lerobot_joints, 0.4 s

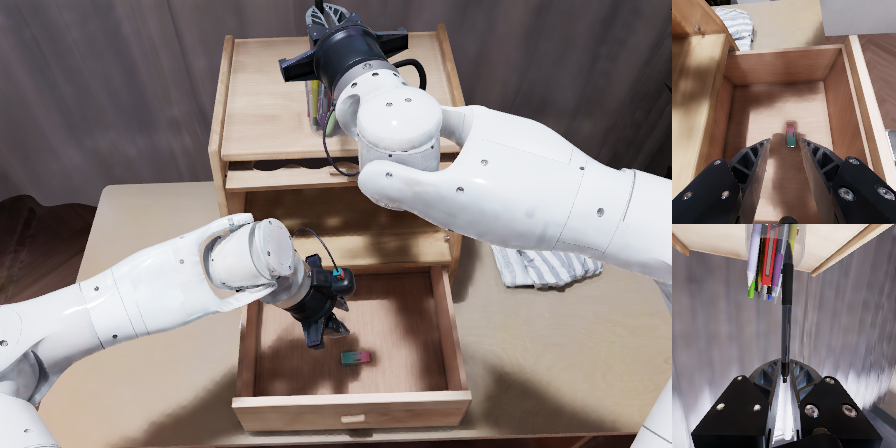R joints 34 -59 -15 -99 -61 -3 48, 602 25 601, 96 28 -5, -28 96 -5, 8. L joints 8 -46 3 -105 -45 46 -40, 398 9 176, 6 -47 -88, -100 -4 -5, 33. Camera 9 -3 983, 58 2 -81, 0 -100 -3
{"right_j1.pos": 34.2, "right_j2.pos": -59.5, "right_j3.pos": -15.1, "right_j4.pos": -98.8, "right_j5.pos": -60.6, "right_j6.pos": -3.2, "right_j7.pos": 47.8, "right_grip.pos": 10, "left_j1.pos": 8.0, "left_j2.pos": -46.0, "left_j3.pos": 2.5, "left_j4.pos": -104.8, "left_j5.pos": -44.8, "left_j6.pos": 45.7, "left_j7.pos": -40.3, "left_grip.pos": 38}

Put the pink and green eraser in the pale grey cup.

{"right_j1.pos": 32.4, "right_j2.pos": -63.7, "right_j3.pos": -14.5, "right_j4.pos": -93.7, "right_j5.pos": -61.3, "right_j6.pos": 0.3, "right_j7.pos": 49.3, "right_grip.pos": 0, "left_j1.pos": 15.5, "left_j2.pos": -47.1, "left_j3.pos": 2.9, "left_j4.pos": -101.6, "left_j5.pos": -45.8, "left_j6.pos": 42.1, "left_j7.pos": -34.6, "left_grip.pos": 39}
